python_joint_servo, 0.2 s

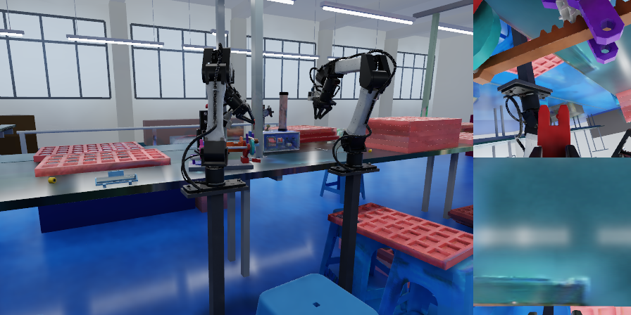R joints -8 68 69 -65 -4 -8, 268 -337 218, 44 1 -90, 1 -100 -1, 22. L joints -30 103 95 -71 42 -87, 266 31 209, -21 -65 -73, 84 -51 21, 15. Camera -882 649 288, 89 -42 -18, -43 -90 0
right.servo_j([-0.144, 1.186, 1.205, -1.142, -0.075, -0.139])
right.gripper.move(0.022)
left.servo_j([-0.516, 1.805, 1.651, -1.237, 0.735, -1.526])
left.gripper.move(0.015)

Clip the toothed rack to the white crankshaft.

left.servo_j([-0.536, 1.699, 1.577, -1.214, 0.754, -1.765])
left.gripper.move(0.000)
